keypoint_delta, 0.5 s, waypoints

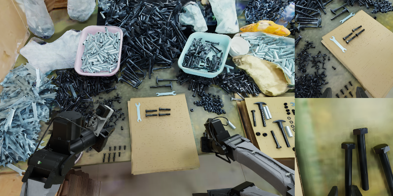R 277 842 209, -2 96 27, 100 3 -2, 20. L -145 601 211, 44 68 59, 80 0 -60, 34. Camera 870, -1 88 48, 100 1 0

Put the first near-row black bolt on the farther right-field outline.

R501515501511506481502503481 L500500500503500497496500503
